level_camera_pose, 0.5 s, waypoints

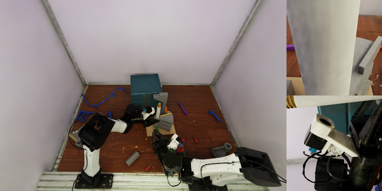R 64 666 302, -30 7 95, -9 99 -10, 21. L 87 757 445, 97 17 14, 15 0 -99, 42. Camera 874, 0 77 64, 100 0 0
R516667326470507595491599490021 L522689361597517514515500401042

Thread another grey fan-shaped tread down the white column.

R516667326470507595491599490020 L522690361597518514515499401064
